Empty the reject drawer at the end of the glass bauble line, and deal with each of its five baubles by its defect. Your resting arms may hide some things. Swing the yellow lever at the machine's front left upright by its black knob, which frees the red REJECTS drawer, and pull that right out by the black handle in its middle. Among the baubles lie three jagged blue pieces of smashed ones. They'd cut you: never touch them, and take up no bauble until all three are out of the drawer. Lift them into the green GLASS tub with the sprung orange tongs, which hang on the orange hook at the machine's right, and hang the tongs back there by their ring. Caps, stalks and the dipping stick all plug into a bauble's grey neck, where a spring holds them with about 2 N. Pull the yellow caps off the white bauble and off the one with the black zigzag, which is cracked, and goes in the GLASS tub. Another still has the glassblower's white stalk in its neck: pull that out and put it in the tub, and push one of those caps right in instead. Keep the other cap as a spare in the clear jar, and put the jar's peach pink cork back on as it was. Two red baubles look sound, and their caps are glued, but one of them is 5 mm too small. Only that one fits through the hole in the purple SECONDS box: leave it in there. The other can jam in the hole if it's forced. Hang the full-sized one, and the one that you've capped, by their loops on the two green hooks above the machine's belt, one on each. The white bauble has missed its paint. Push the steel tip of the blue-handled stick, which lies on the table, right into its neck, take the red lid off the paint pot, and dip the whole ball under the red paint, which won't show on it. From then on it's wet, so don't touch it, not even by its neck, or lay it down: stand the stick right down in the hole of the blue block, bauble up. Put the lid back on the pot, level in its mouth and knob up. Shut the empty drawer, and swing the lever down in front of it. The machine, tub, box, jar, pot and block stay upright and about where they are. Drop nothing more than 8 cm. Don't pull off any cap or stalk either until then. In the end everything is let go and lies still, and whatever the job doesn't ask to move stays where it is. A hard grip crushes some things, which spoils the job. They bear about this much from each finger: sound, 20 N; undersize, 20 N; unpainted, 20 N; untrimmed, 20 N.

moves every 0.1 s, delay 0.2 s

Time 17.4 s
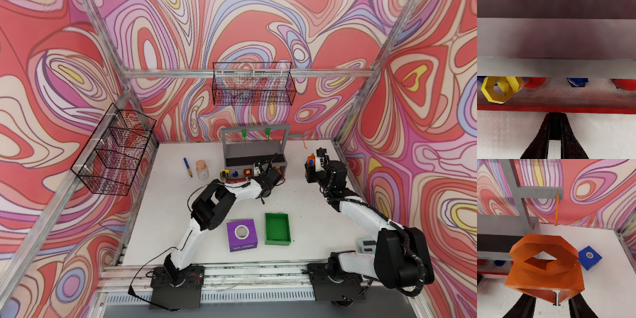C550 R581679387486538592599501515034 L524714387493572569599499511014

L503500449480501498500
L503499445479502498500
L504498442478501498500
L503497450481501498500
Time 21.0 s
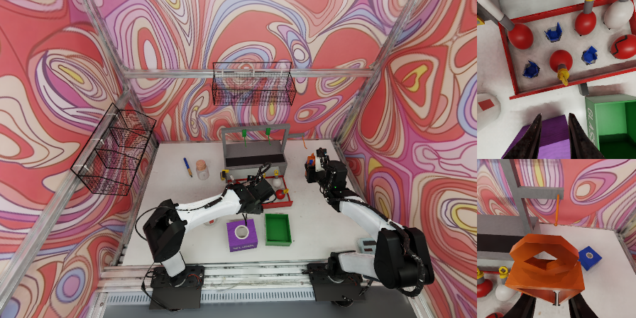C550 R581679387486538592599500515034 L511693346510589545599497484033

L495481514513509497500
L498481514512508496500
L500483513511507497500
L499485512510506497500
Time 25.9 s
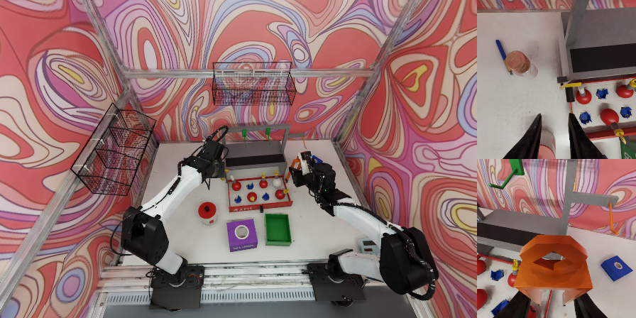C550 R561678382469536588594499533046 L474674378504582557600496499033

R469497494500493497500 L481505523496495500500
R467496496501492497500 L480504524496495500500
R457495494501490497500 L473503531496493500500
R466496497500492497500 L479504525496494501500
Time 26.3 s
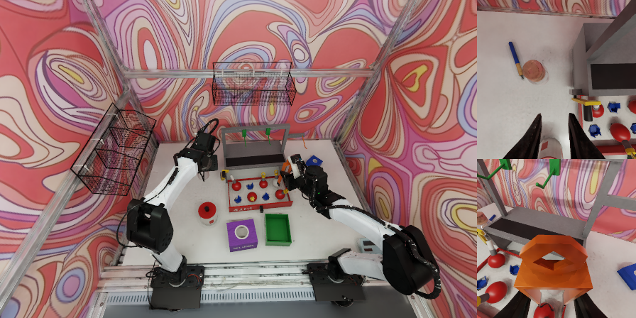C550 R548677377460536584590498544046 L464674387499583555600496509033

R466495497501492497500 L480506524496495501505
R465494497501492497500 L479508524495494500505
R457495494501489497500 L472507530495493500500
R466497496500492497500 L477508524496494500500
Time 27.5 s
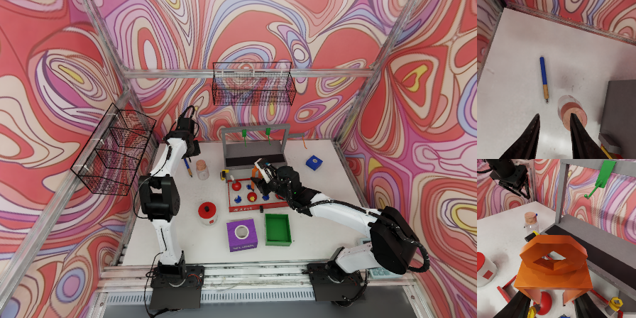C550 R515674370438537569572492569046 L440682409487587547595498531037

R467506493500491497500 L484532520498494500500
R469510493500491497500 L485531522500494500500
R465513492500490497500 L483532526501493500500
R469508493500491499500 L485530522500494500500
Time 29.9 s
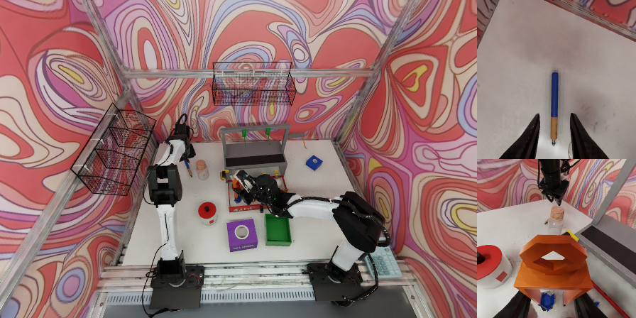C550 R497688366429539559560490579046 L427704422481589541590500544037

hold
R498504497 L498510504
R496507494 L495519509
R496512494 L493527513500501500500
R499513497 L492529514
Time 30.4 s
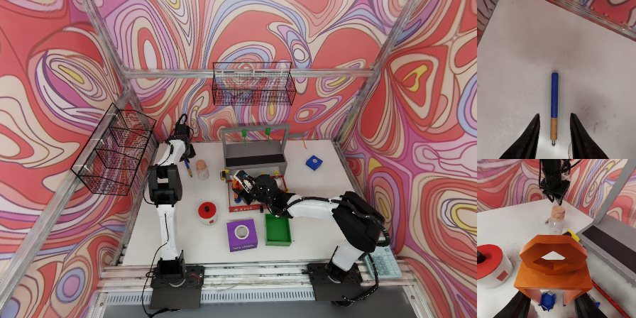C550 R496689364428539558559490580046 L427706423481589540590500544037

R502512501 L491523513
R502506503501502501500 L492512511
R502504503502502502500 L494507510503502499500
R501504504502502502500 L496505508503502499500
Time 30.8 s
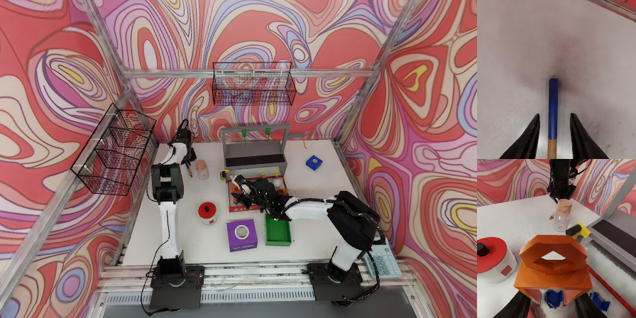C550 R495694362428541556558490581046 L426716426480590538589501545037

R502506503501502502500 L496507507502502499500
R502506503 L497509505
R502502503 L498511504
R503503503 L498510504
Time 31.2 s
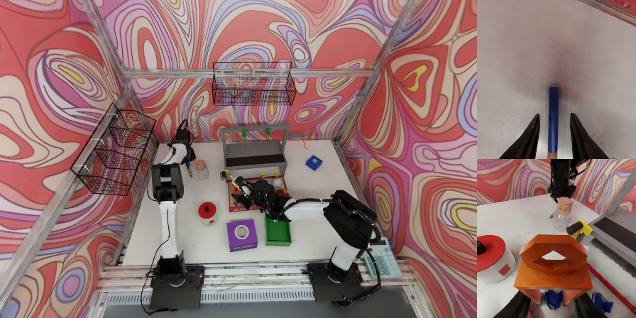C550 R495696363428540556558490581046 L425717427480589540589500545037

R503503503 L498508504
R504503503 L498506504
R504503503 L498504503
R504503503 L499503502
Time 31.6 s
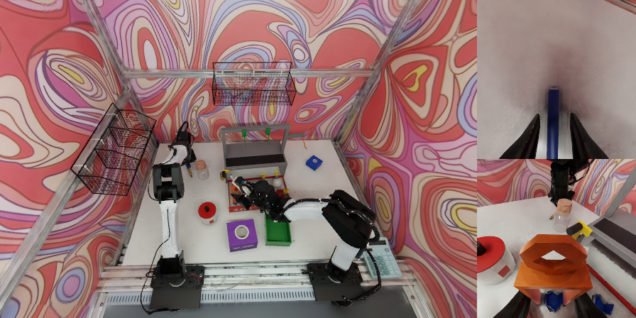C550 R495696363427538557558490581046 L424721428480589540589500545037

R503503503 L499502501
R503503502 L499502501
R503503502 L499502500
R503502502 L500502500
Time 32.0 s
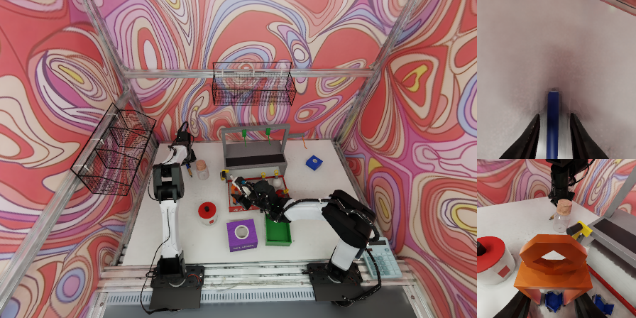C550 R495696363427538557558490581046 L424721429480589541589500545037

R502502501 L500502500
R502502501 L500502500
R501502500 L501502499
R501502500 L501502499
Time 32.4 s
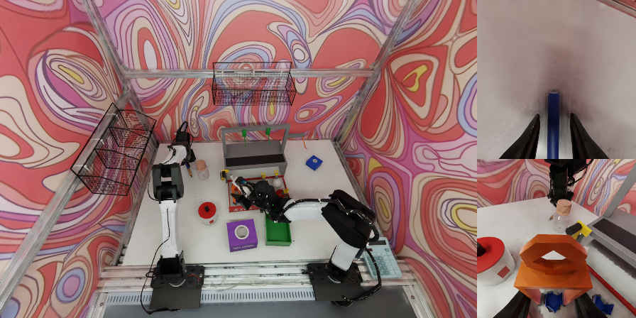C550 R495696363427538557558490581046 L424721429481589541590499544037

R501502499
R501502500
R501502500
R501502499
R500502499
R500502499
R501502499
R501502499500500499482 L500501499500500500492
R501502500500500499482 L500501499500500500492
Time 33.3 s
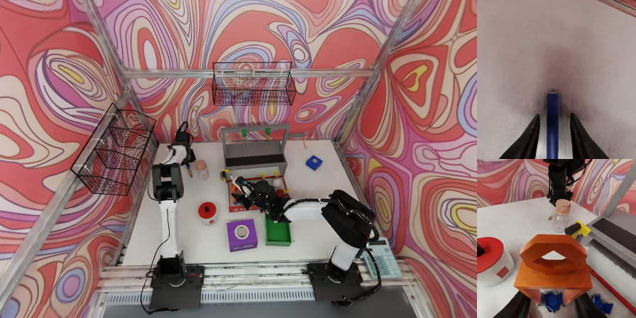C550 R495696363428538558559490580046 L424721429482589541590499543037

R501502500500500499486 L500501499500500500484
R501502500500500499486 L500499500500500500484
R500502499500500499486 L500498501500500500484
L500498501500500500490
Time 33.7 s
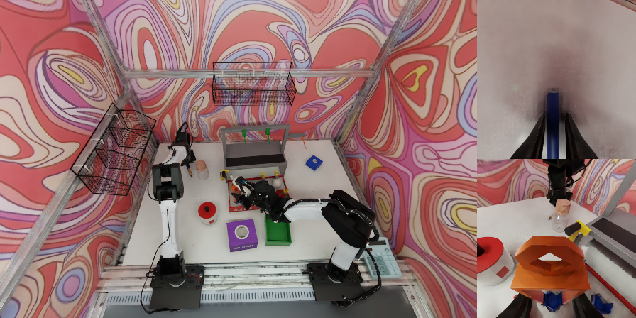C550 R495696363428538558559490580042 L424722428482589541590499543021

L500498501500500500494
L500498501500500500494
R501502500 L500498501500500500494
L500498501
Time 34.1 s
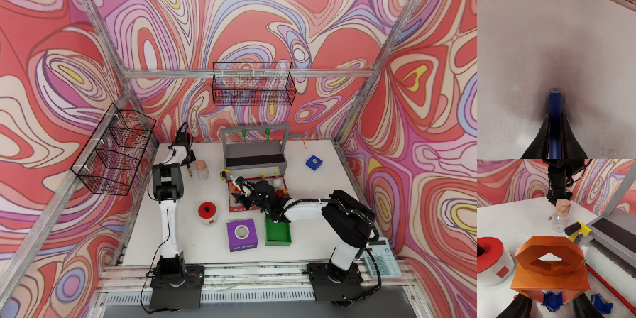C550 R495696363428538558559490580042 L424722428482589541590499543013

L500498501
hold
hold
hold
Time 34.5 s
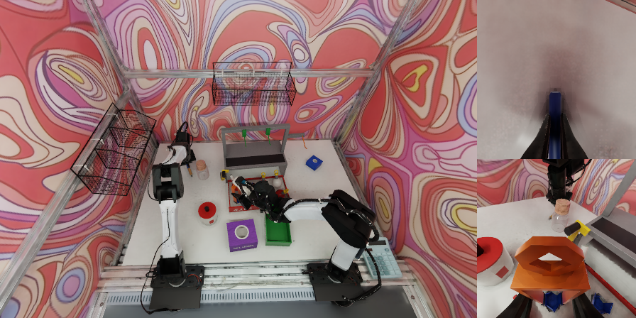C550 R495696363428538558559490580042 L424721429482589541590499543013

hold
R501492500 L500493499
R501483500 L500487499
R501470500 L501477498
R499457500 L501469497
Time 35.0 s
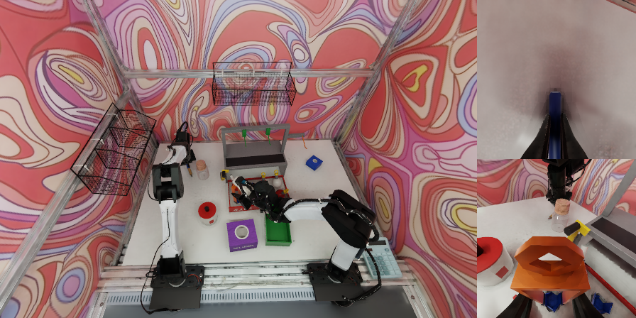C550 R496696363428539558559490580042 L424721428482590540590499543013

R499446500 L502467497
R497440501503500503490 L502466496
R495443502504499506490 L502468498
R499446498506499508490 L502471499503500500490
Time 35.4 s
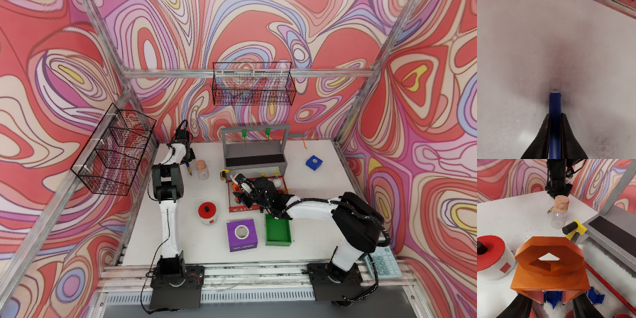C550 R497691362432546557559490580042 L424718428482591538590500543013

R503452494506498508490 L502472500504500500490
R505452493506498509490 L502473501505500501490
R505455493507498509490 L502473502505500501490
R501462495506498509490 L501476502505500500490
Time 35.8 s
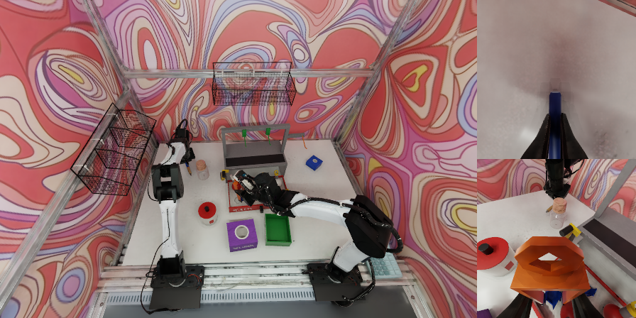C550 R500685361433547557560490580042 L424716427482591537590500543013

R500467495506498508490 L500485500503500500490
R500468496506498509490 L500497499
R501467495507498509490 L501507498
R501464496507498510490 L501510498
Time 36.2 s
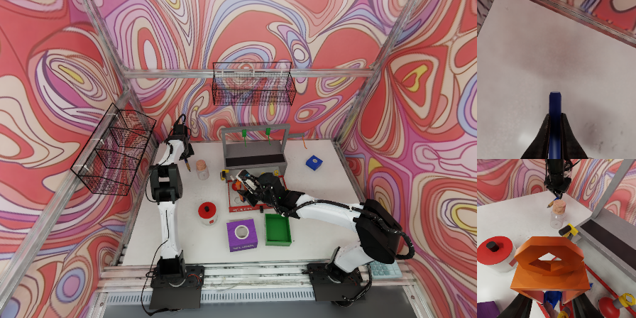C550 R502684359433548556560490580042 L424708428482589542590498543013

R500462496507498510490 L500509499
R499463497507498510490 L500507500
R496465499507498510490 L500506501
R495466500507498510490 L501505501
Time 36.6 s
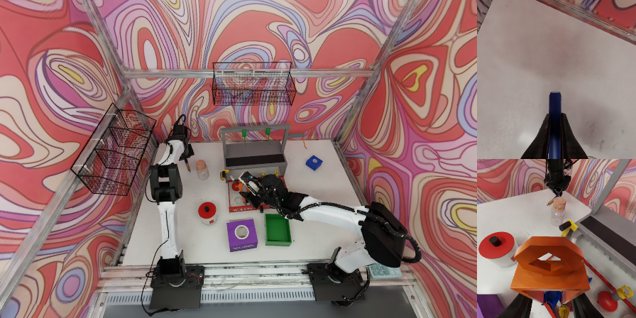C550 R505683357433548556560490580042 L424709427482589541590499543013

R494467501507498510490 L500505501
R493467501507498510490 L500505501
R493466501507498510490 L500505501
R493467502507498510490 L501505501
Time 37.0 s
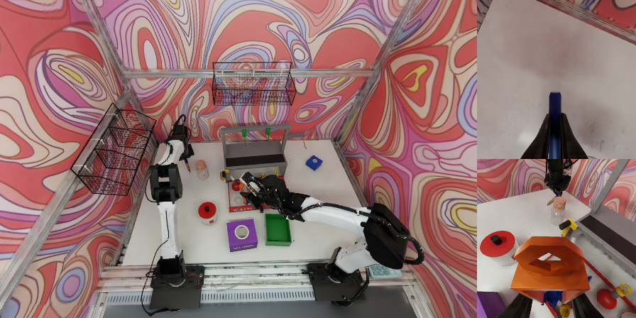C550 R505683357433548556560490580042 L424709427482589541590499543013

R493473503506498508490 L500505501
R494482502504499506490 L500504500
R495490501502498503490 L500502500
R496494500
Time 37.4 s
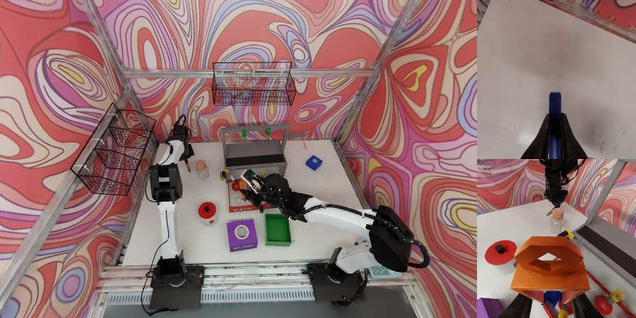C550 R504677357430540559560489579042 L424710427482589541590499543013

R498496500
R498497500
R499497501
R499498501
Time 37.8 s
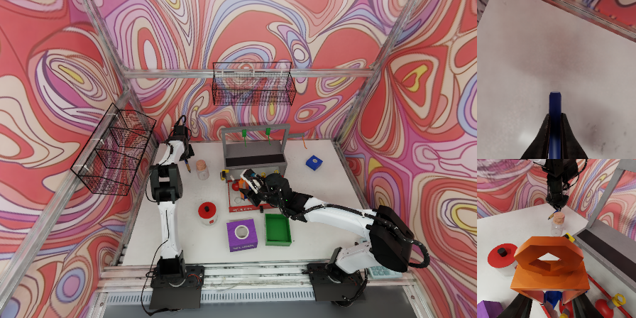C550 R503676357428539558559490580042 L424710427482589541590499543013

hold
hold
hold
R500502500
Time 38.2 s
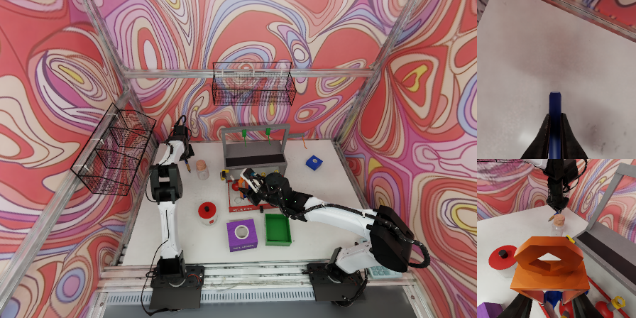C550 R503674357428538558559490580041 L424710427482589541590499543013

R500502500
hold
R501502500
R501502500
R500502500
R509497492499497499490 L502494496500504501490
R517491484499493500490 L503488492500508502490
R527488475499488500490 L505479488500513502490
R532491467499485500490 L505462488503516503490
R533502462497482498490 L506448491506518503490
R522513468496485496490 L504451496507515502490
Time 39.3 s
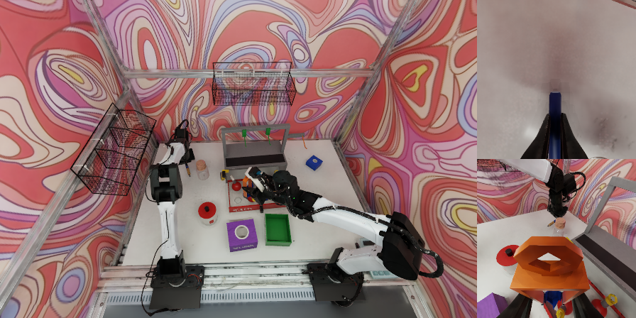C550 R508668354424535555555490583041 L426715423484592536593502537013

R522520467495484495490 L504457495506515502490
R524524464494483495490 L504465491504516502490
R532524460494481496490 L504468485502517503490
R524519465495484497490 L502469489503514502490
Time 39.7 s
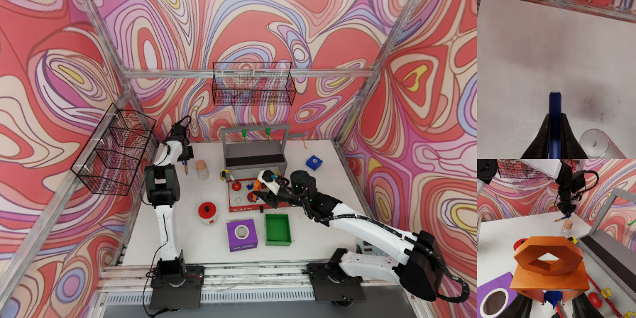C550 R518666346417535543542490590041 L428704420489590541598502521013

R522519463495482498490 L502466488504514503490
R523524461495481497490 L502467485503515503490
R530528457494480497490 L503467482503517503490
R523524463494483498490 L502470487503514502490
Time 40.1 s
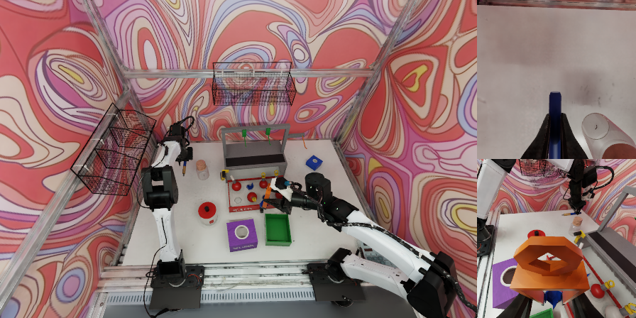C550 R527667338412535532530490595041 L430700416493590542600504507013

R520527461494481498490 L503472485503515502490
R521533460493480498490 L504475483502516502490
R526538457492480498490 L505476478502518502490
R519531462493483499490 L503476484503514502490
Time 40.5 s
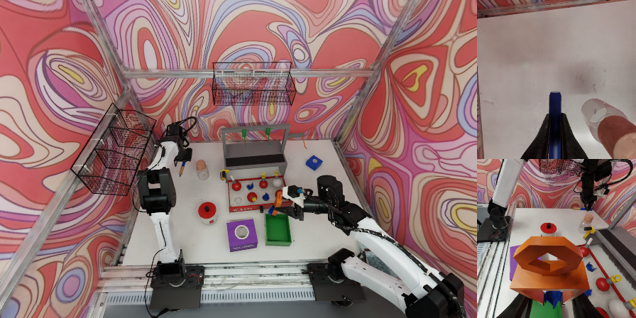C550 R535670331409537521518489598041 L431696412498590543600506492013

R514535463493484500490 L505476480503517502490
R512542465494485501490 L508478477503521502490
R509538471493489501490 L506481479502518502490
R505535478493492502490 L507482477502520502490
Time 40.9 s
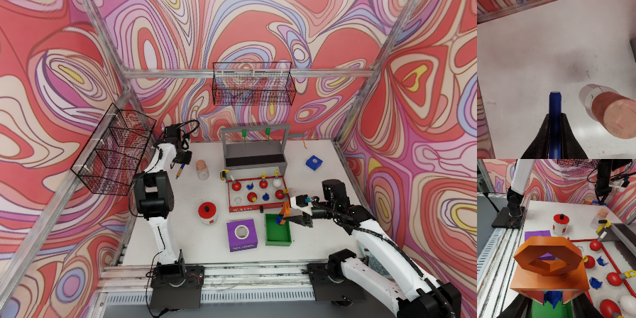C550 R542678324408539510506489599041 L433694406503591542597508477013

R501532482495493502490 L509485475502523502490
R500535485494495502490 L512491467501527502490
R500536489495496502490 L513493465501529501490
R499533491496497503490 L514497465501530500490
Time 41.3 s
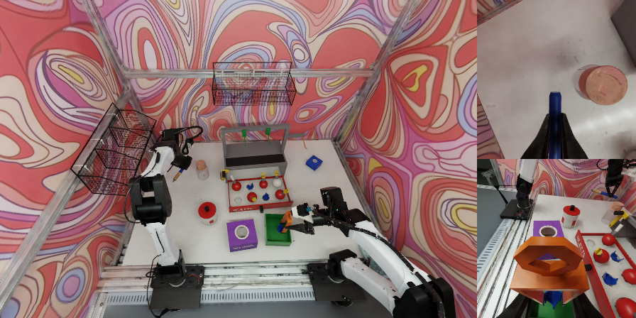C550 R543687321408540505501491600041 L435694399508591540591509460013

R499531492497498503490 L514500465501530500490
R499521492497498503490 L515505463500530499490
R499512492497498503490 L517507462500531498490
R500510492495499501490 L517509462500530496490
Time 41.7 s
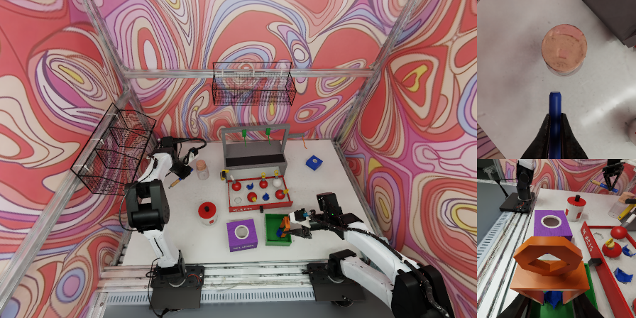C550 R543696321408539503500491600041 L439698387519593533575508434013

R501510490494499501490 L517510462500530495490
R501510489493499501490 L513503473501522495490
R501511489493499501514 L514503472501522494490
R501508490493499501500 L515505469502523493490
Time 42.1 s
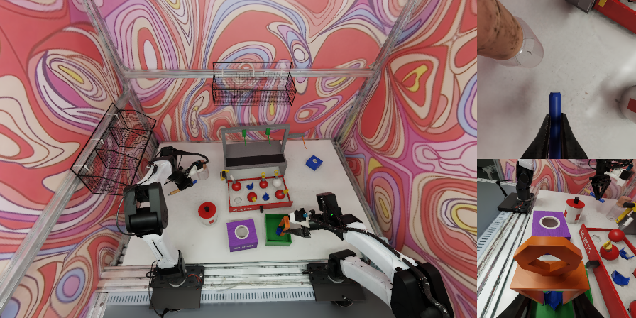C550 R543696321408538504500489599041 L442705377527593524557504418013

R500505493495499501500 L513503472501519493490
R500501496497499501491 L514505471501520492490
R500501496498500500490 L516505470502521491490
R500501497498500500494 L515505471501518492490
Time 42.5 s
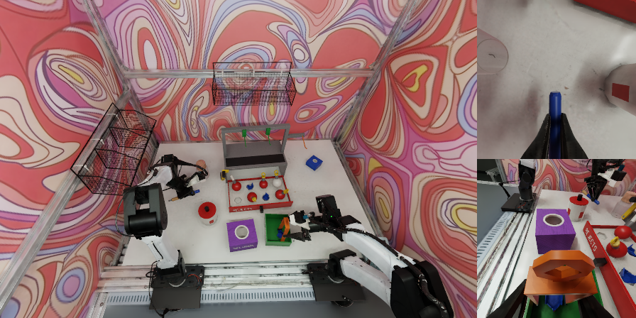C550 R543698319407538501499494600051 L445710368536592515539500408013

R500492499 L513508476501515493490
R500483500 L510510484503512493490
R500468500 L508513489503509494490
R499455503 L506513493502505495490
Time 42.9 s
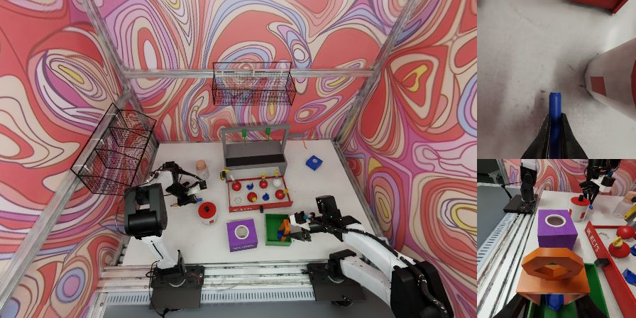C550 R543698318407538500498497600046 L448716360541591508524497403013

R499461503 L505509499502503495490
R492471501 L504504499501502496490
R487481499 L504500498500501496490
R483482501 L504498497499501496490
